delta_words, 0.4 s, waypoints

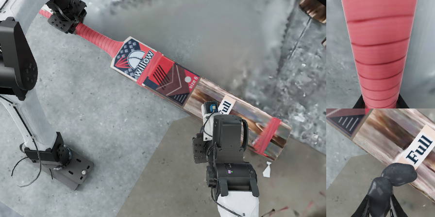R 118 746 51, -7 92 38, 99 3 11, 29. L -269 794 396, 0 100 -1, 51 1 86, 33. Camera 841, 0 99 17, 100 0 0

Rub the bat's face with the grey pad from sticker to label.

R left 68 up 8 near 47 tipaway 11 cw 2 tipright 1 close 29 L close 33
